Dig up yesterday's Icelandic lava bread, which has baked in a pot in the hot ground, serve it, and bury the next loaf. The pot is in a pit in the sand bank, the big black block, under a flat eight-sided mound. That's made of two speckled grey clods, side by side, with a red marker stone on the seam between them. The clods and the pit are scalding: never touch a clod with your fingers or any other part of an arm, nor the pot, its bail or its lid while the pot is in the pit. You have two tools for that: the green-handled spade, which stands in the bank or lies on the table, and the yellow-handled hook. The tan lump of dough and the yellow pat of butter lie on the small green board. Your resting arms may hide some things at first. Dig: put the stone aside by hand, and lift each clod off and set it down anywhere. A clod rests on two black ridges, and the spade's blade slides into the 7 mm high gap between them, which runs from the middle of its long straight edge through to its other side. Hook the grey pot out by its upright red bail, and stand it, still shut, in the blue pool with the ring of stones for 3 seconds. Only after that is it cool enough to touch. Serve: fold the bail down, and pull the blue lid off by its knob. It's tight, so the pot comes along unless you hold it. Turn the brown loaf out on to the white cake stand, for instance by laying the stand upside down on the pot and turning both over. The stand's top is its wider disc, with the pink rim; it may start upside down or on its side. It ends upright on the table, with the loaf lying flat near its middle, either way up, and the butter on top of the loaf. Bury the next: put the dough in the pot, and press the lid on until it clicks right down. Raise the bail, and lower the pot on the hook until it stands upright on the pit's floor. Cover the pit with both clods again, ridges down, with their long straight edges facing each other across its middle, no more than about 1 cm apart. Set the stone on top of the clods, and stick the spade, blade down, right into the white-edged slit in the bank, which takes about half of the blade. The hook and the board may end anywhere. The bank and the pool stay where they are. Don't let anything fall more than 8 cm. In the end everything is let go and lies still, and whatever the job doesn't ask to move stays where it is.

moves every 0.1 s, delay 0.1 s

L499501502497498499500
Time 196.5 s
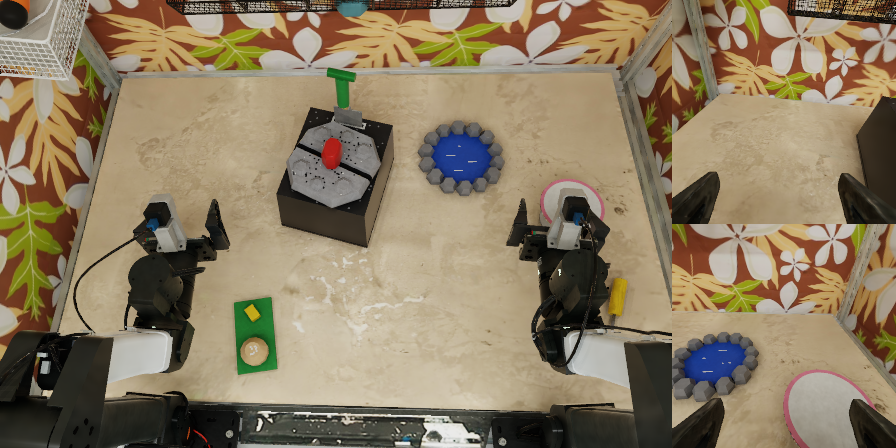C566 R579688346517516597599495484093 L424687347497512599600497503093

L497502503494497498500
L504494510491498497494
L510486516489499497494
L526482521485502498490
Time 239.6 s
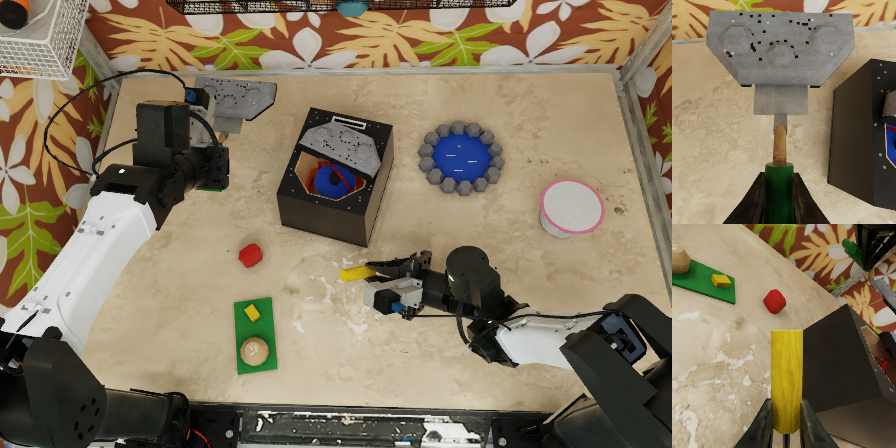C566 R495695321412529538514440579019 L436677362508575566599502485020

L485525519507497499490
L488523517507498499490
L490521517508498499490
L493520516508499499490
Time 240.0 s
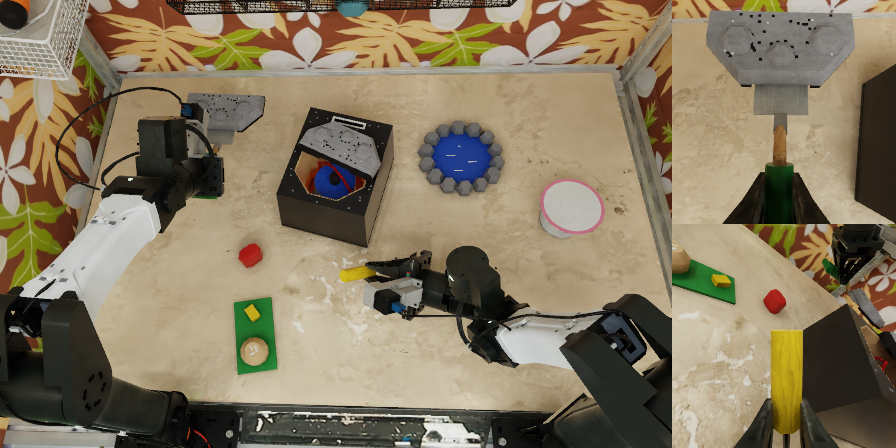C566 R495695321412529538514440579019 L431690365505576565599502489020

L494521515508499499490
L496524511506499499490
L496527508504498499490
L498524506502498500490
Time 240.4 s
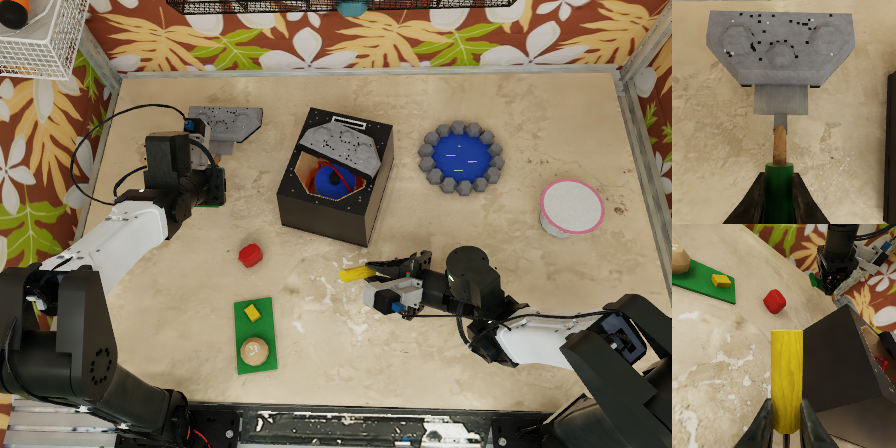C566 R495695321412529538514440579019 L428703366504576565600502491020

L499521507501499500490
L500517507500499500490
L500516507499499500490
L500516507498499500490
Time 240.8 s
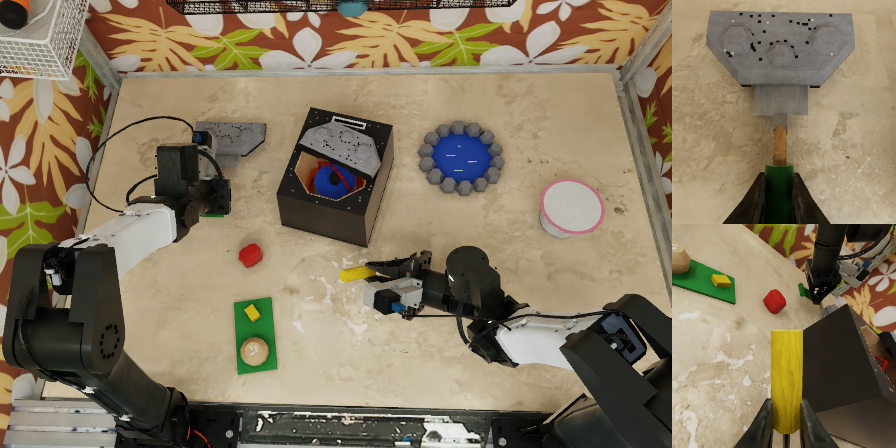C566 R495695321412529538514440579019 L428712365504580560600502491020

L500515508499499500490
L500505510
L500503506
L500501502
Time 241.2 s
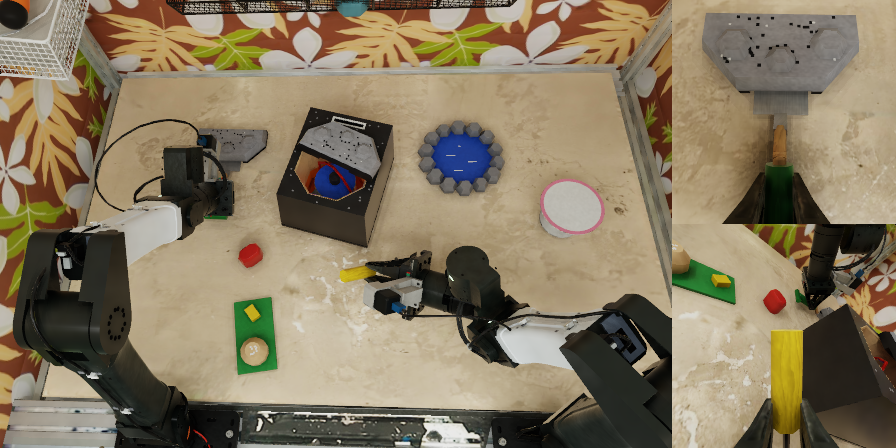C566 R495695321412529538514440579019 L428716367504580560600502491020

hold
hold
hold
L500500497496500500490
L501500493492501500490
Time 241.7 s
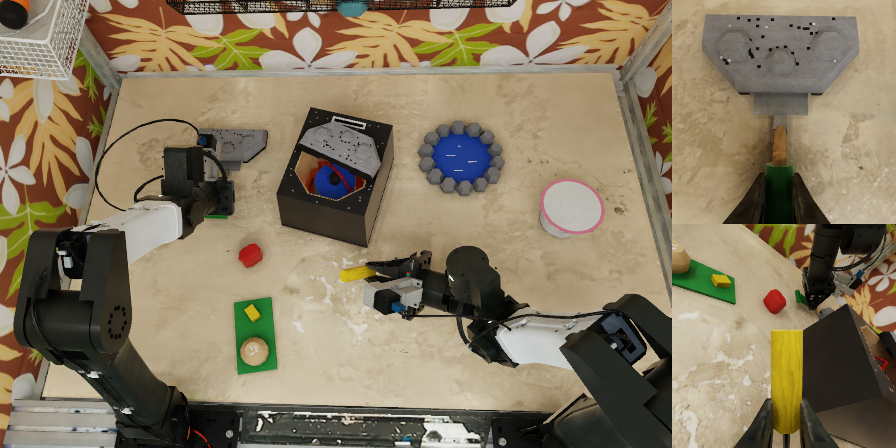C566 R495695321412529538514440579019 L428716367504580560600502491020

L500497487495500500490
L499495481498499500490
L498497469
L498496460
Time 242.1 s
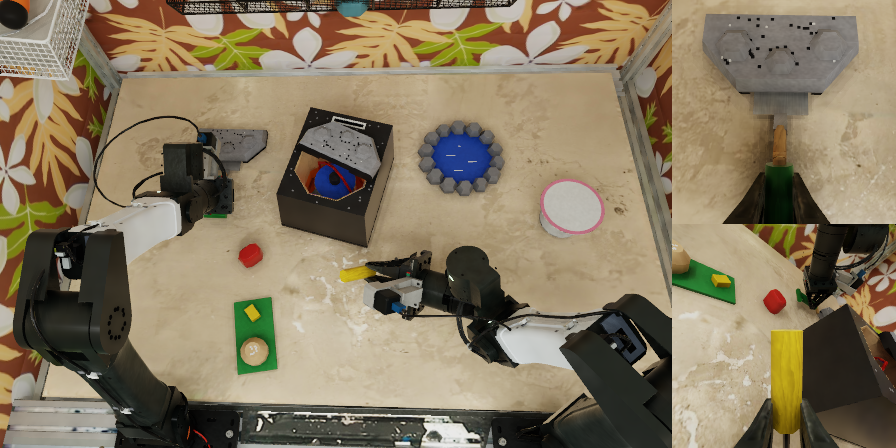C566 R495695321412529538514440579019 L428715364504581558600502491020

L499497456
L499498456498499500490
L499500456
L499501455498499500490
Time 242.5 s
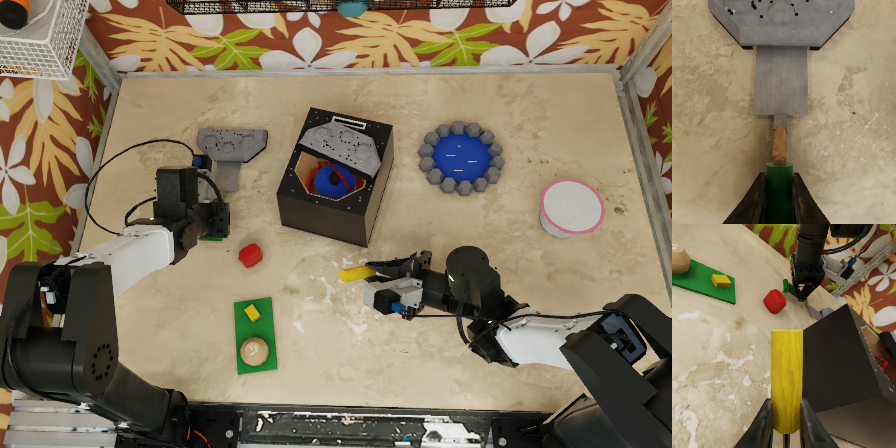C566 R495695321412529538514440579019 L427715352504582557600502491020

L499501467
L500500480
L500500491
L500500492
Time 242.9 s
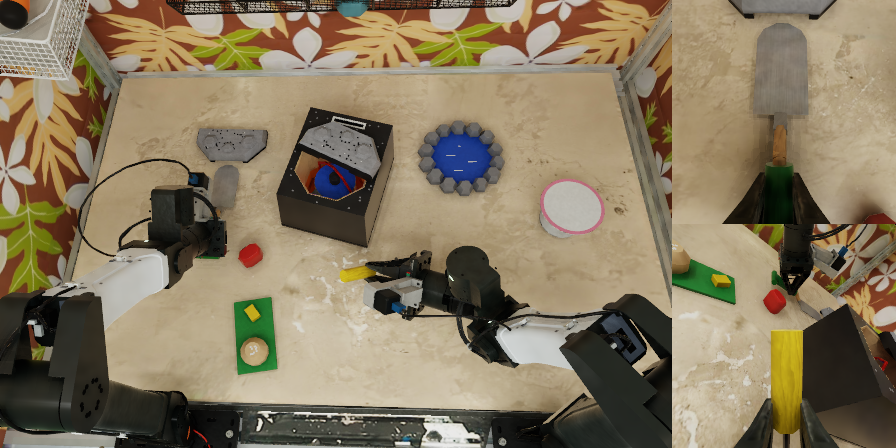C566 R495695321412530538514440579019 L427715345504582557600502491020

L500500492
L500500492
L500500493
L500500495
L500501497
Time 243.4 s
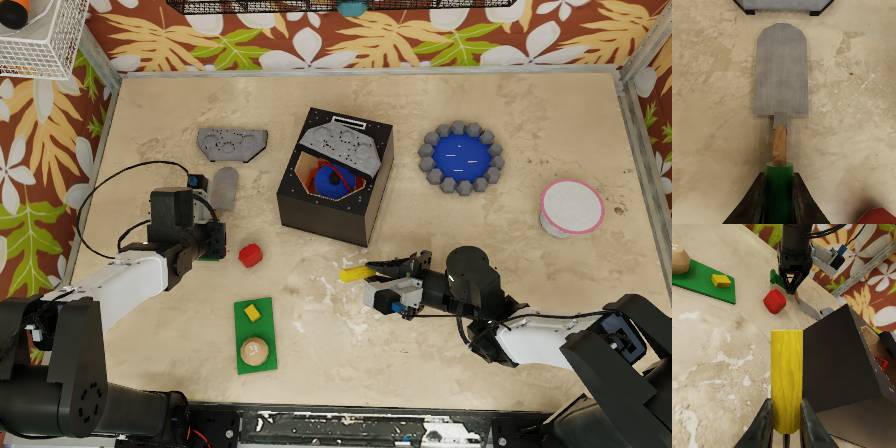C566 R495695321412530538514440579019 L426715344503583556600501492020

L500501498
hold
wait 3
L499494493501500500490
L499487487503500500490
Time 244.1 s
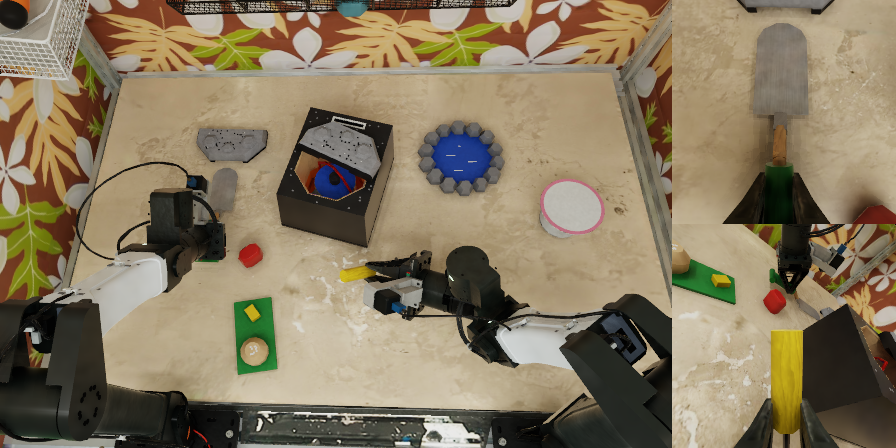C566 R495695321412530538514440579019 L426715343503583556600502492020

L499479490506500499490
L501471500509501499490
L501464506505500499490
L502460504499499500490
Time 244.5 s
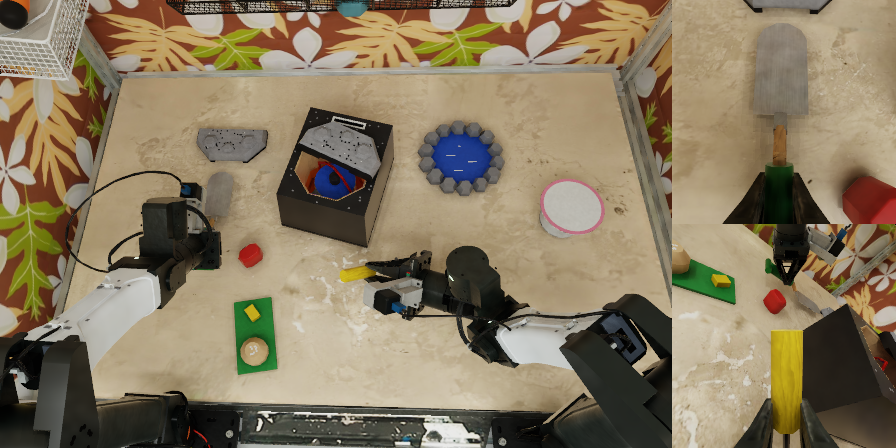C566 R495695321412530538514440579019 L426709338503581559600502493020

L504450505
L506440506
L511439498501502500490
L516440489500504500490
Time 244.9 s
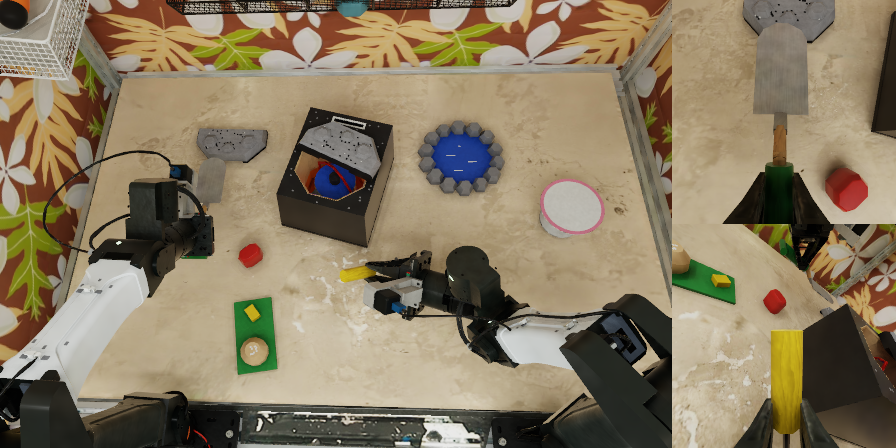C566 R495695321412530538514440579019 L427693340501582558600502494020

L526445478499508500490
L536447471499512500490
L548453469501518499490
L556457470503522498490
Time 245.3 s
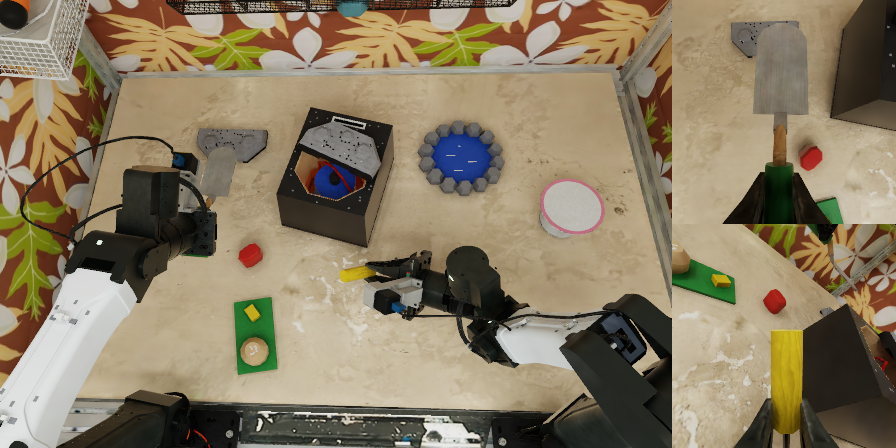C566 R495695321412530538514440579019 L435679333507582557599503484020

L561466474504525498490
L563472478505526498490
L556483493507522496490
L549489506509517494490
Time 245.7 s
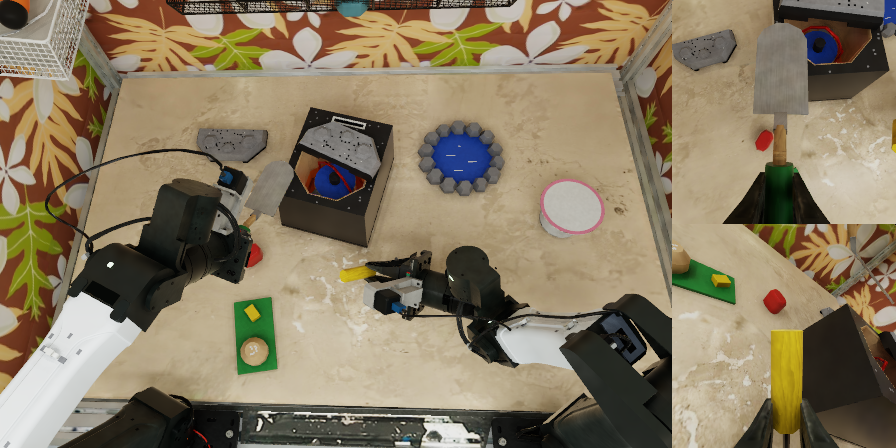C566 R495695321412530538514440579019 L456672320525582552589502454020

L535499518509510493490
L528508524509507494490
L520515523507504495490
L518513523507503496490
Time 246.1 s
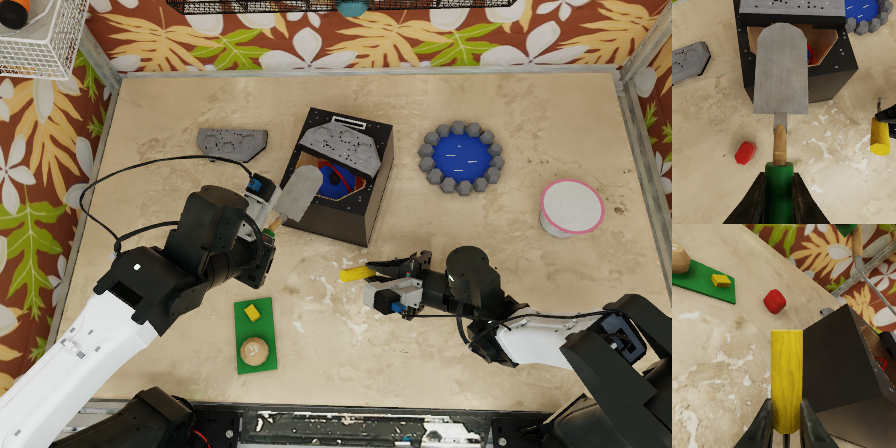C566 R495695321412530538514440579019 L461677322528580553587502451020

L516514520505503497490
L515516517503503498490
L513510513503503497490
L512501512504503497490
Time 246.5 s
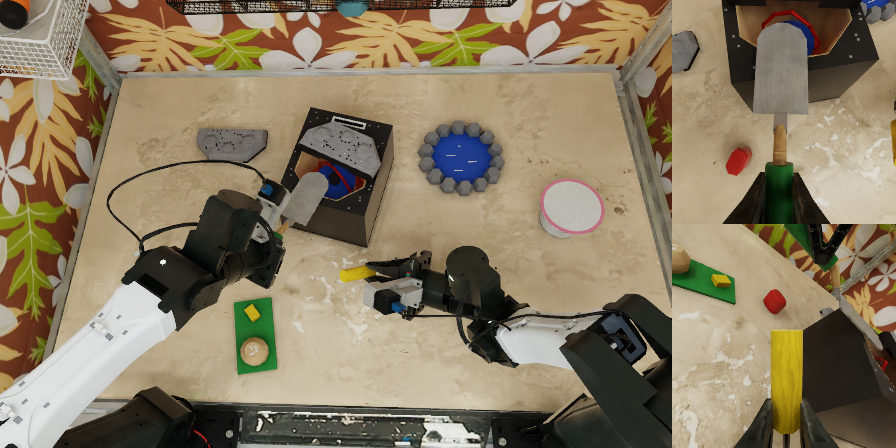C566 R495695321412530538514440579019 L462685324527581552587502451020

L511496509504503497490
L510496508503503497490
L510495508503503497490
L510495508503503497490
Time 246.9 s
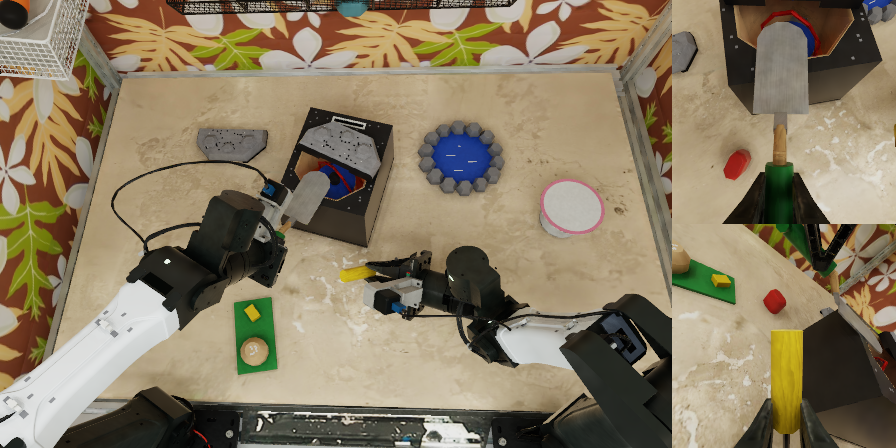C566 R495695321412530538514440579019 L463685325528580553587502451020

L508495507503503498490
L507495505502503498490
L505495504502502498490
L504495503
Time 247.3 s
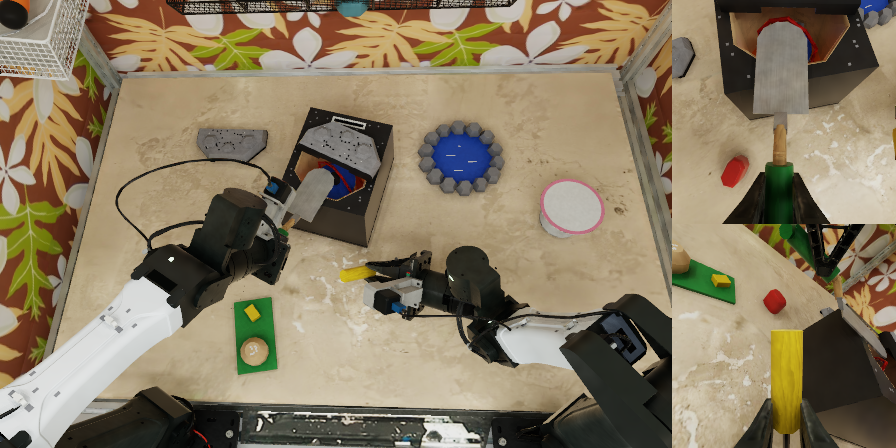C566 R495695321412530538514440579019 L464685326530580553586502449020

L502495502
L501496502
L500497501
L500497501
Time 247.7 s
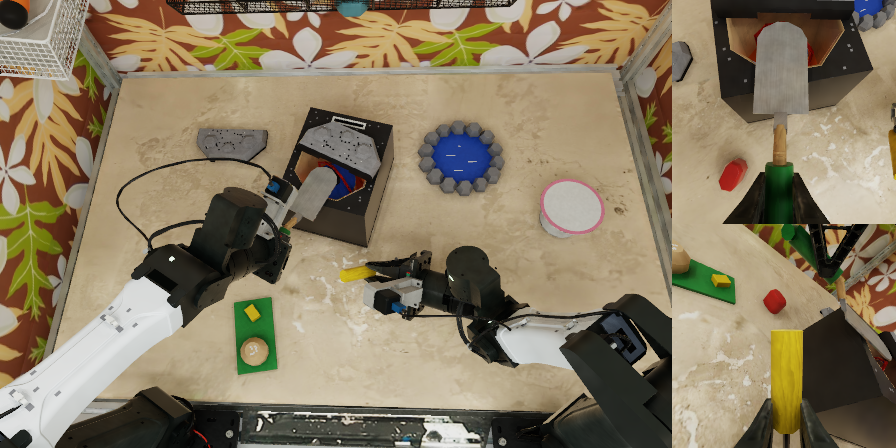C566 R495695321412530538514440579019 L465685327531579553586501449020

L500497501
L500497501
L500497501
hold
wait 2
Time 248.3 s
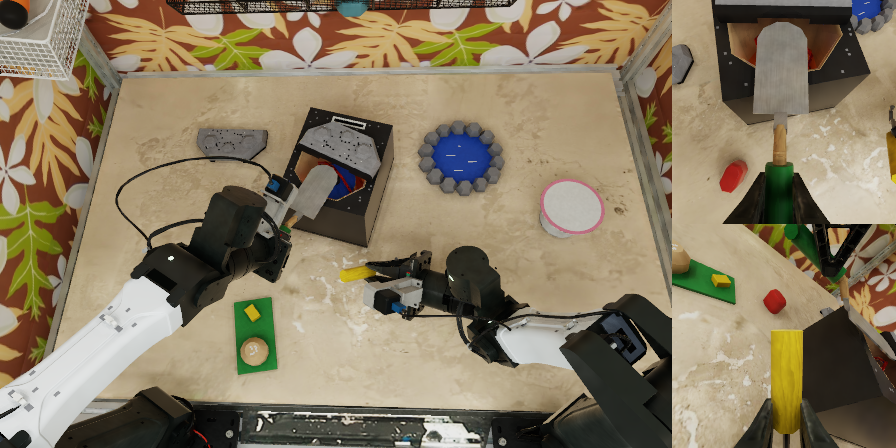C566 R495695321412530538514440579019 L465684327531578554586501449020

hold
L500504500498500501490
L501509500497500502490
L502508503497500502490
L503508504497500502490
L504505506
L504503507
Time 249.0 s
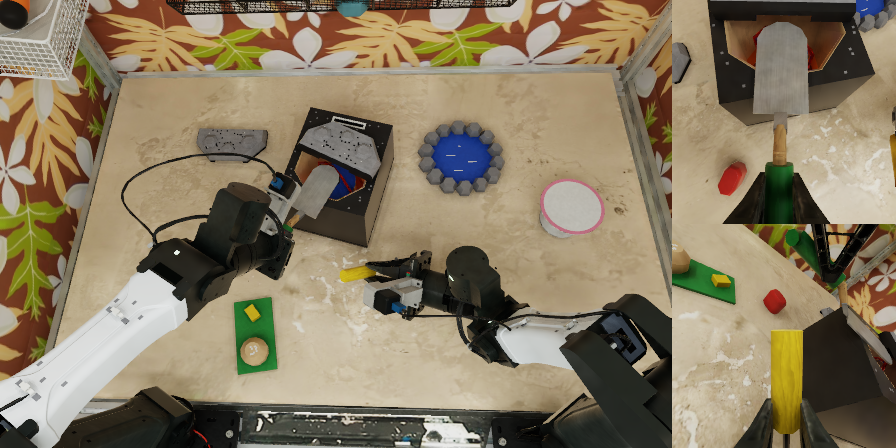C566 R495695321412530538514440579019 L466685328530580553586501449020

L504503508
L504503508
L503503506
L502503503
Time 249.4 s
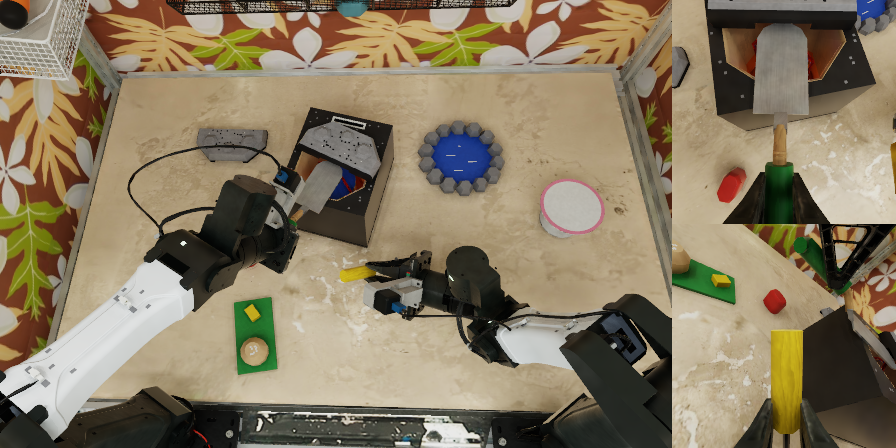C566 R495695321412530538514440579019 L467685331530580552586502449020

L501503501
L501503501
L501503501
L500503501
L500502500
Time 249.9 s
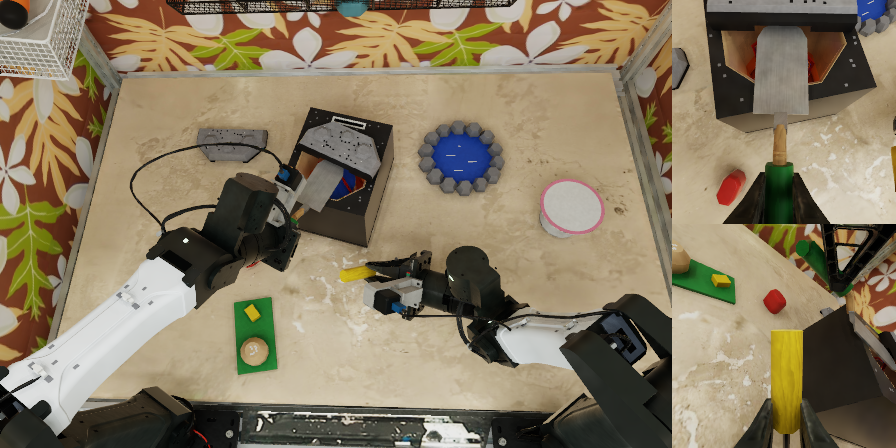C566 R495695321412530538514440579019 L468685331530580552586502449020

L499502500
L499502499
L499502499
L500502499
L500502499
L499502499
L502502504498500501490
L505502509
L508502513
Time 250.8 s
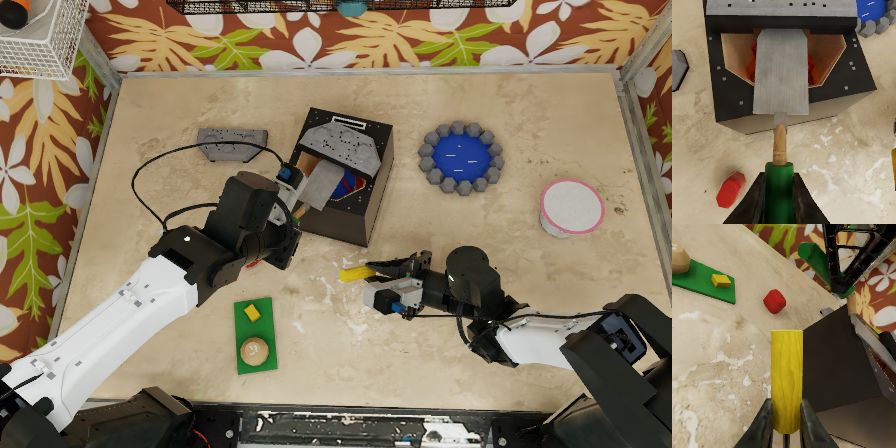C566 R495695321412530538514440579019 L469685333530580552586502448020

L507501513
L508501513
L508501514
L509500515
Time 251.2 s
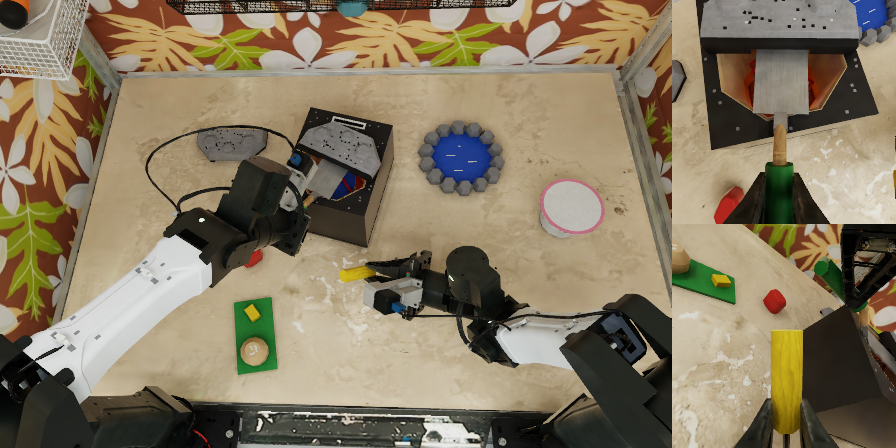C566 R495695321412530538514440579019 L472685337530580552586502448020

L508500515
L505498510
L501498504
L499498500
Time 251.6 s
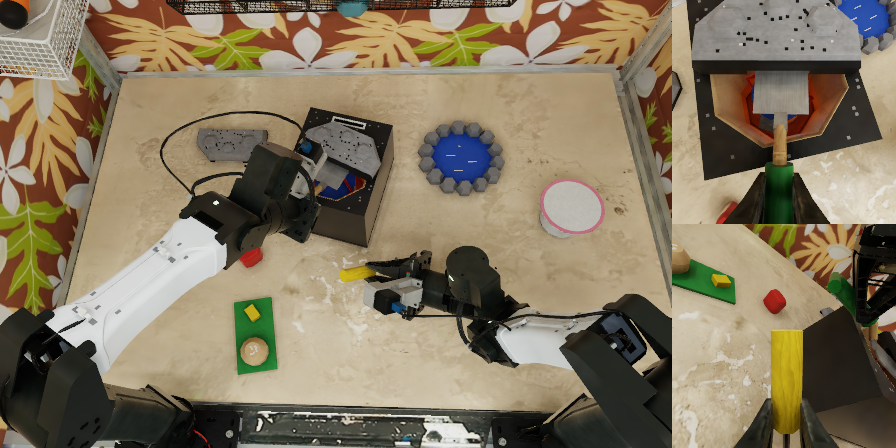C566 R495695321412530538514440579019 L475685342529581551585502448020

L498498500
L498498500
L498498499
L498498500
L499498500
hold
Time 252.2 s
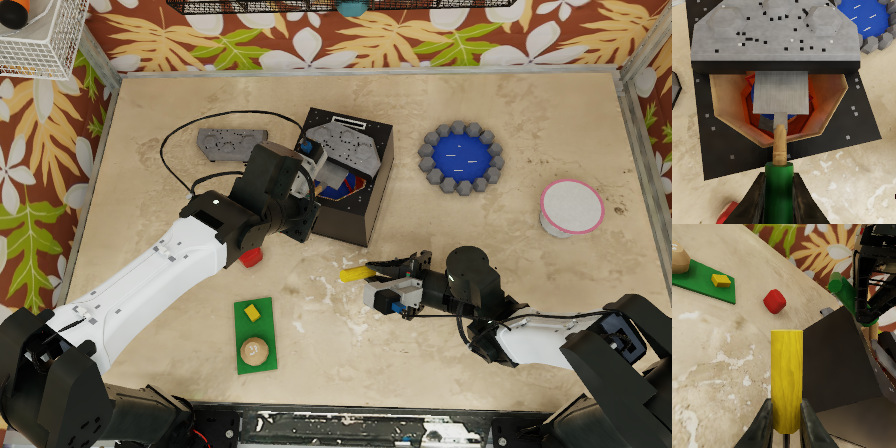C566 R495695321412530538514440579019 L475685342529581550585502448020

hold
hold
hold
L500494502501499500490
L501489504503499499490
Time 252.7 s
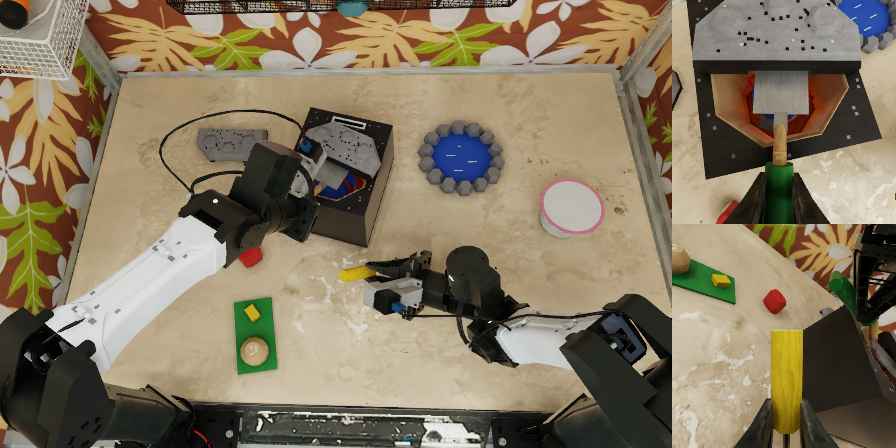C566 R495695321412530538514440579019 L475685342529581550585502448020

L500484503504499498490
L498481500504499498490
L495472499506497497490
L493461500508495496490
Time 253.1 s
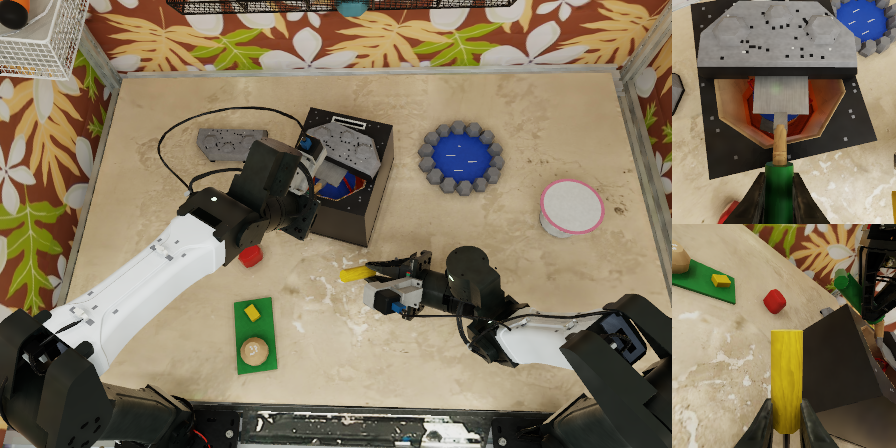C566 R495695321412530538514440579019 L475683342530581551585502448020

L482460499508492496490
L471465498506488497490
L454477494505485498490
L444486490504483499490
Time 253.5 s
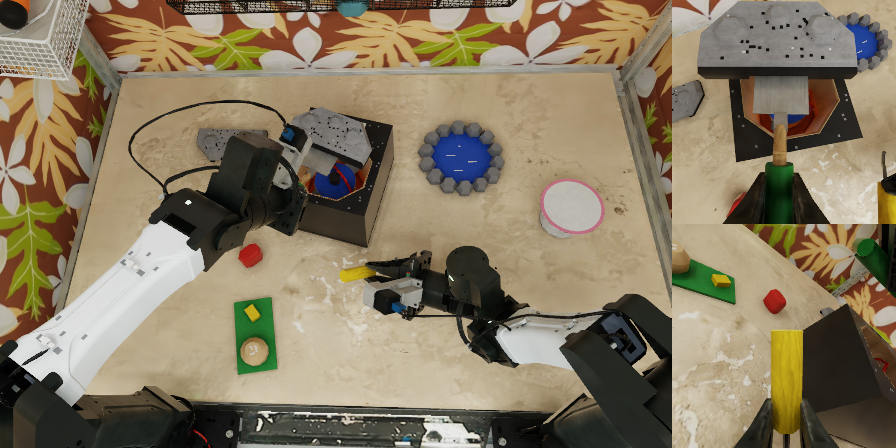C566 R495695321412530538514440579019 L470673342530577557588501452020

L438497487503481499490
L437505485502481500490
L441510487503483500490
L445512489504486499490
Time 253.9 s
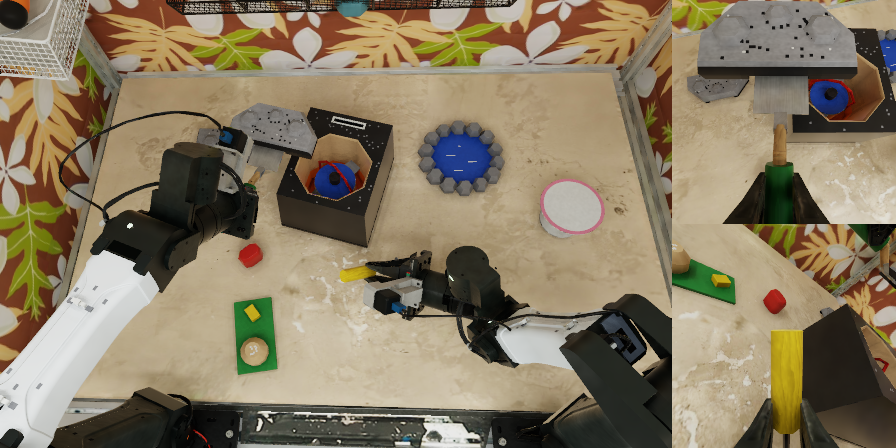C566 R495695321412530538514440579019 L448671339518575564596501472020

L447516492505486499490
L448518495507487499490
L457523499508488500490
L463526502508490500490
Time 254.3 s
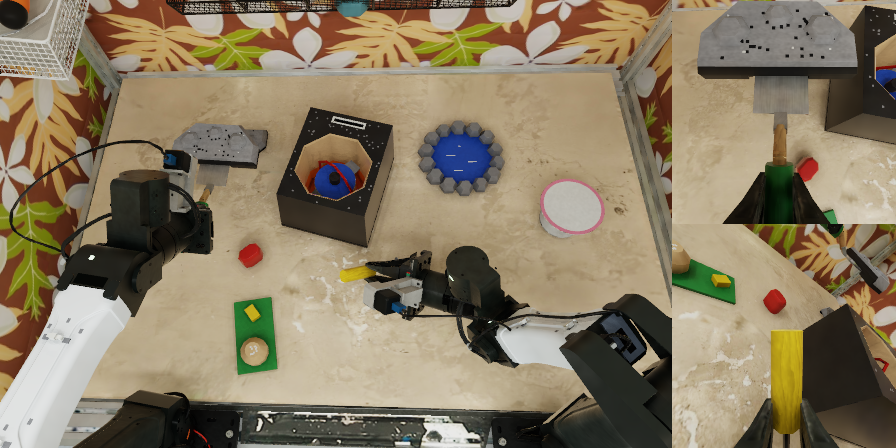C566 R495695321412530538514440579019 L429679335505575566600501491020

L475526504508493500490
L481524506508495500490
L488521507509497500490
L491520508509498500490
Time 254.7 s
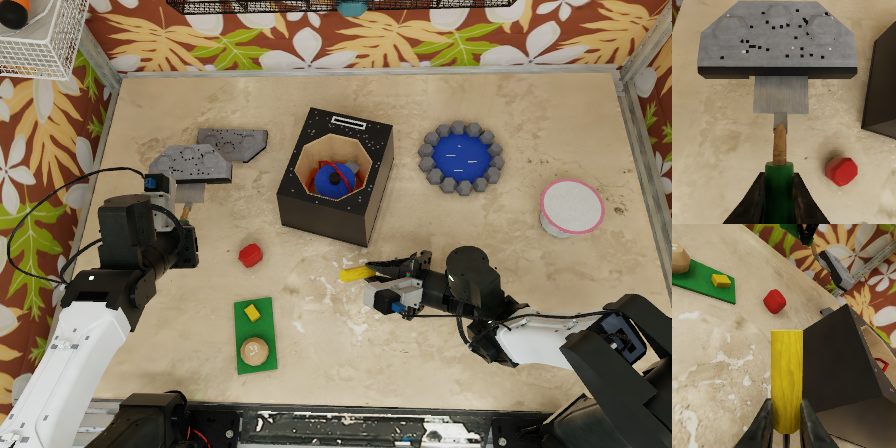C566 R495695321412530538514440579019 L422690334500575566600501498020

L493521509508499500490
L495522509507499501490
L496521509506499501490
L497519508507498501490
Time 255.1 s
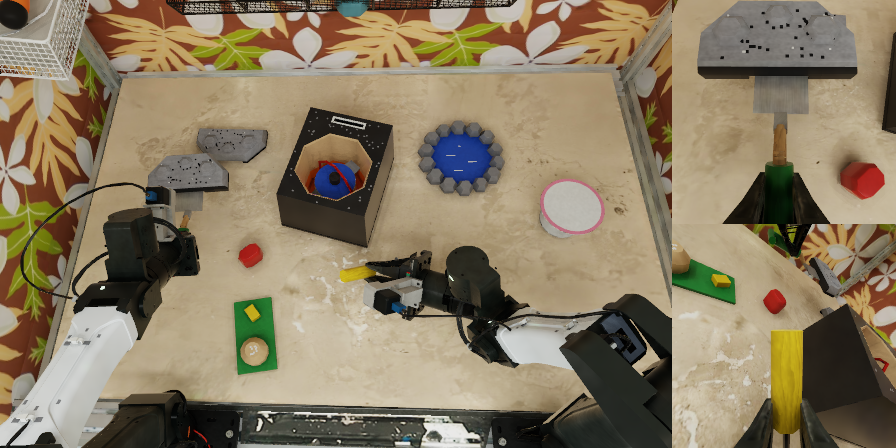C566 R495695321412530538514440579019 L420698334499574568600501501020

L497523504503498501490
L497528499498498500490
L498529499494499500490
L498528500493499500490
